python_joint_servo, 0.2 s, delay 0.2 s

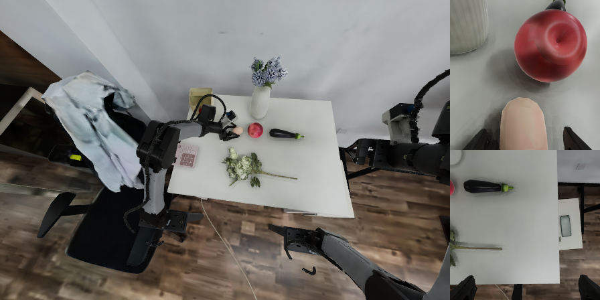R joints -12 76 97 -84 -5 -10, 267 -350 321, 47 -1 -88, 0 -100 1, 93. L joints -16 135 82 3 50 31, 466 41 25, 19 -85 -49, -94 -31 17, 67. Camera 60 -5 741, 37 11 -92, 13 -99 -7
right.servo_j([-0.208, 1.319, 1.693, -1.472, -0.089, -0.183])
right.gripper.move(0.093)
left.servo_j([-0.283, 2.350, 1.437, 0.048, 0.866, 0.534])
left.gripper.move(0.067)

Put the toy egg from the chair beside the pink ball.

left.servo_j([-0.192, 2.024, 1.323, -0.250, 0.785, 0.560])
left.gripper.move(0.068)
